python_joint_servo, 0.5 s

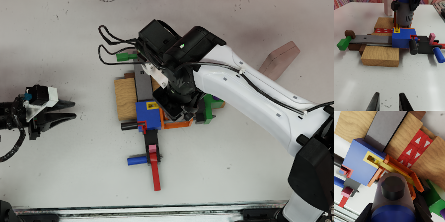R joints 44 107 90 -72 -1 3, 252 -59 118, 1 2 -100, 65 -76 -1, 50. L joints 8 93 35 -26 68 83, 253 180 77, 18 -91 -36, -98 -19 0, 22. Camera 0 0 854, 31 -5 -95, -3 -100 4
right.servo_j([0.770, 1.868, 1.567, -1.264, -0.022, 0.049])
right.gripper.move(0.050)
left.servo_j([0.132, 1.621, 0.618, -0.447, 1.190, 1.444])
left.gripper.move(0.022)

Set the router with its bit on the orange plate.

right.servo_j([0.781, 1.876, 1.574, -1.268, -0.012, 0.649])
right.gripper.move(0.007)
left.gripper.move(0.023)
